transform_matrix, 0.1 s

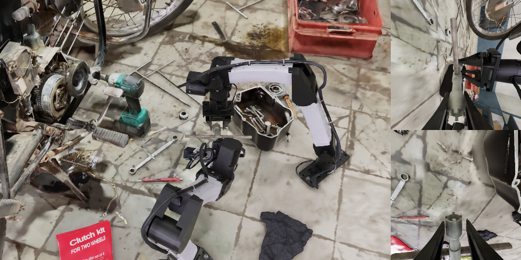R 293 -68 135, -4 1 -100, -61 -79 1, 36. L 211 -8 164, 72 -56 -40, 25 -32 91, 24. Camera -414 596 1261, 50 -40 -76, -63 -78 0
right matrix: 0.793 -0.608 -0.039 0.293 -0.608 -0.794 0.012 -0.068 -0.038 0.015 -0.999 0.135; gripper: 0.036
left matrix: 0.642 0.253 0.723 0.211 0.761 -0.318 -0.565 -0.008 0.087 0.914 -0.397 0.164; gripper: 0.024

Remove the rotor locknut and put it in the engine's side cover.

right matrix: 0.793 -0.608 -0.035 0.294 -0.608 -0.794 0.018 -0.069 -0.038 0.007 -0.999 0.152; gripper: 0.055
left matrix: 0.643 0.243 0.726 0.212 0.760 -0.315 -0.568 -0.009 0.090 0.918 -0.387 0.168; gripper: 0.000
